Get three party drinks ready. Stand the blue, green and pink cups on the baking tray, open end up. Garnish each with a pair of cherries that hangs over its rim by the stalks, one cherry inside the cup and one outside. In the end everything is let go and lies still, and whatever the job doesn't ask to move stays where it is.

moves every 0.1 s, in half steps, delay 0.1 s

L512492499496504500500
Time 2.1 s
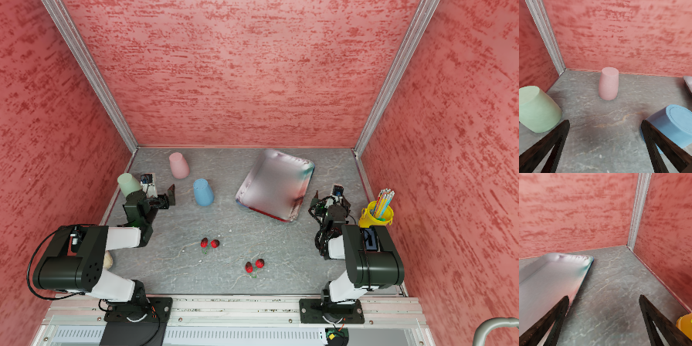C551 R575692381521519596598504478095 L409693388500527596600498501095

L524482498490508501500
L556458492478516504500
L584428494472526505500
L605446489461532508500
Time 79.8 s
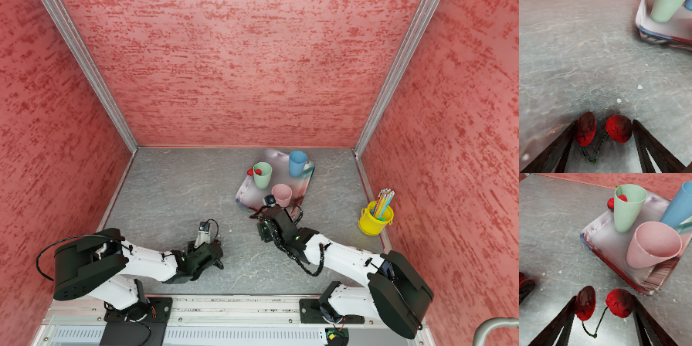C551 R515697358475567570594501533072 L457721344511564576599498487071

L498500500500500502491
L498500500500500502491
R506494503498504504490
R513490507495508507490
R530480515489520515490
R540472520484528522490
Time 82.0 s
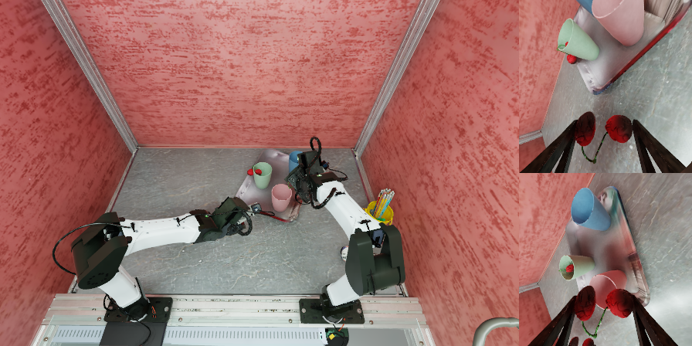C551 R542685386488581558562552441072 L484697365522570568533560427071

R504514562474542539490 L565488530502572562490
R504516562474542539490 L563488528502572560490
R502516562472542539490 L559492526502572562490
R504518560472542539490 L559494526500572562490
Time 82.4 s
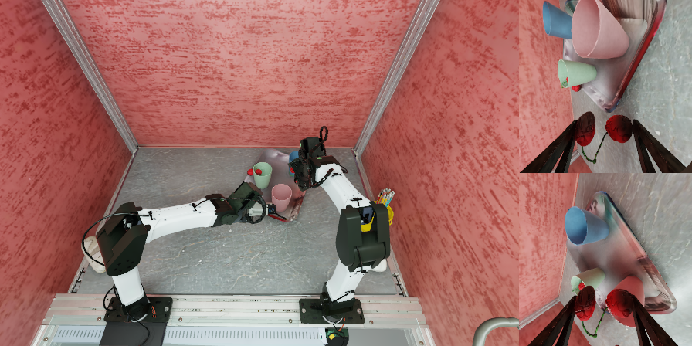C551 R543686397486584553538554425072 L495692372522574563491566426071

R504520560472542539490 L559496526500572562490
R504522556470542539490 L557496524500572562490
R504524558470542539490 L555498523500570564490
R504526556470542539490 L552500521499570566490
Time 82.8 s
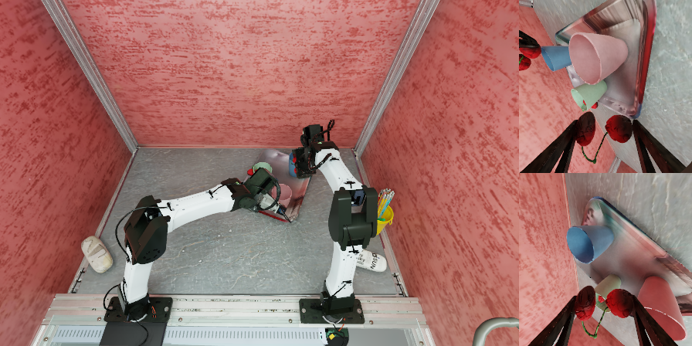C551 R544687408483585549514552416072 L504688379520577560455562436071

R503528548470540537490 L548502517498566562490
R502530540469538535490 L541508512496562561490
R500528524473528529490 L524514500495550551490
R499528510474520523490 L513520491492540541490
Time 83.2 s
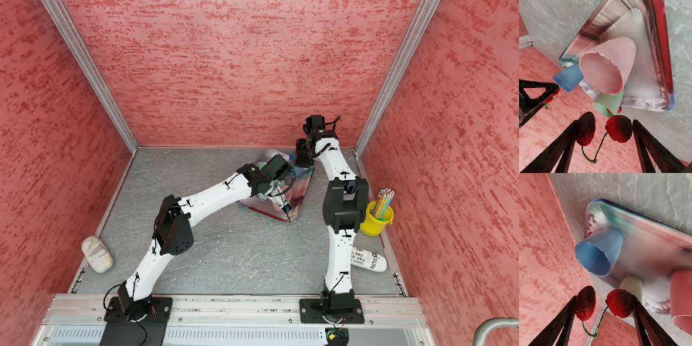C551 R545687420479586546485544412072 L516684388516580558421546459071

R497526494478512516490 L498526480491526531490
R495524490483506512490 L498522480492516519490
R495524486485502508490 L498522480491510511490
R497522488488500505490 L504518483493508507490
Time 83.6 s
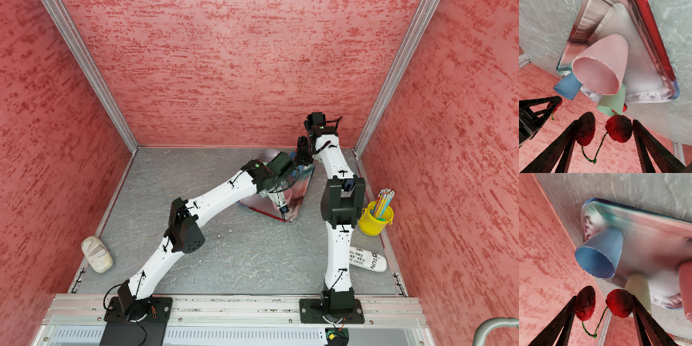C551 R545688422477587544476538411072 L516684388512582555412534468071

R497522490488498505490 L507516487494506503490
R497520492490498505490 L511514489496506502490
R497518494492498505490 L509514491
R500514496494498503490 L507514493
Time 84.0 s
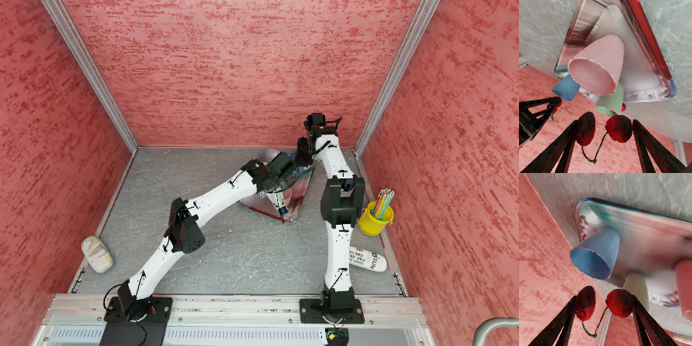C551 R545689421476588541475535410072 L516685388511583555411532469071

R500506498 L505510493
L505502493
L504500496
L504500496
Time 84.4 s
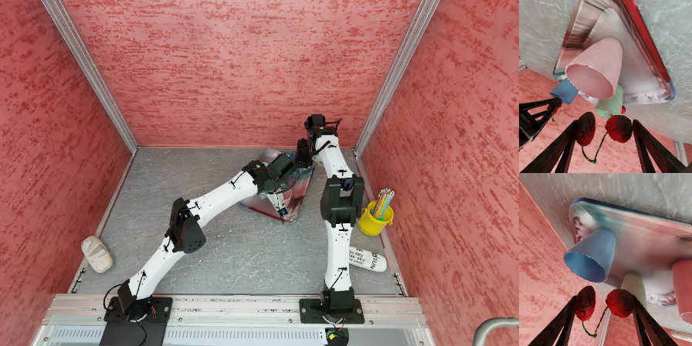C551 R545691420475589539475533409072 L516686387511584554410531469071

hold
hold
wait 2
R504516504 L500514496502496504490
R507532507502500502490 L499526492505494508490
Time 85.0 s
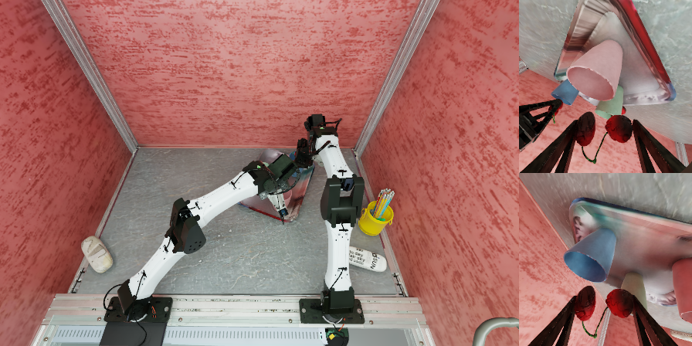C551 R545691420475589539475533409072 L516687387511584553410531470071

R507548507 L501536494505494506490
R506556503 L502536500506494501490
R500534504 L501516508508494497490
R497524506 L499502514509494493490
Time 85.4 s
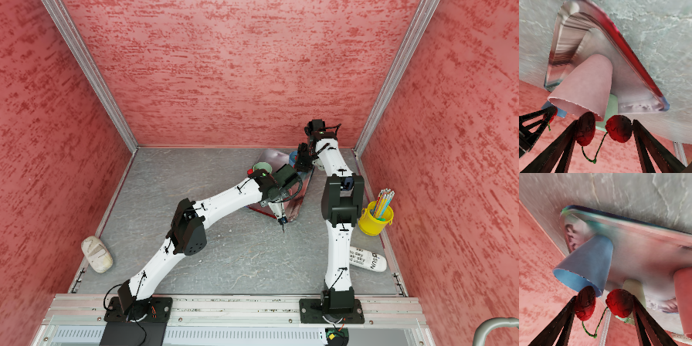C551 R546698420474589537474531409072 L516697383505586551408524470071

R497520506 L504486516513494489490
R496524504 L501486514511494489490
R498516502 L501468514511494489490
R498512502 L506458516511494489490
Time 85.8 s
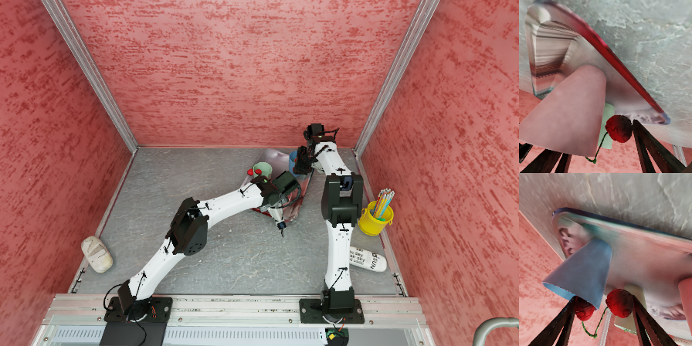C551 R546702421474589538474532409072 L516704383504586551408523469071

R498514500 L503458514511494489490
R498518498 L501466512511494489490
R498518498 L499472510509496491490
R498518498 L497476510507496491490
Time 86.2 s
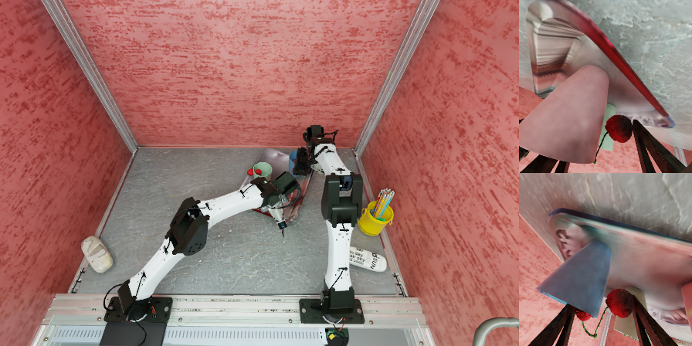C551 R546704421474588539474532409072 L517705384506585552408525469071

R498516498 L499474508507496493490
R498510496 L497474506506496495490
R498506498 L495474507506496495490
R498506496 L494474505504496496490
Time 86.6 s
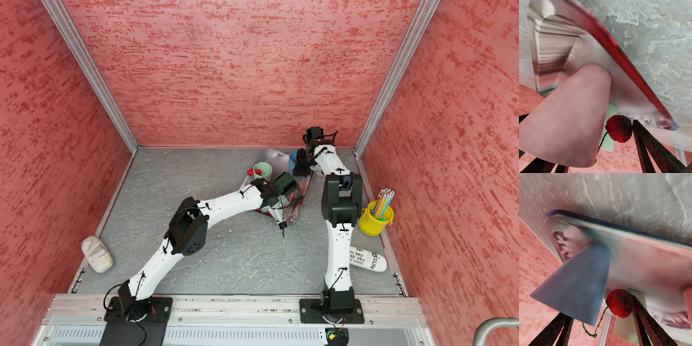C551 R546705421474588539474533409071 L517705385507584554409527470071

R498506496 L494474505504496496490
R497506494 L492474505
R498502496 L492474505
R498496498 L494474503
